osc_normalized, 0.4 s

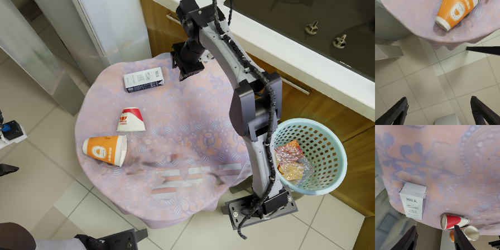R 464 -106 118, 6 38 -92, -97 -21 -15, 46. L 287 370 217, 15 -21 -97, -96 -27 -9, 82. Camera 41 -23 806, 33 -9 -94, -26 -97 0

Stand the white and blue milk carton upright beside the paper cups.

[0.217, 0.234, -0.125, 0.047, -0.040, -0.145, -0.59, -0.002, 0.005, -0.011, -0.007, 0.011, 0.005, -0.74]
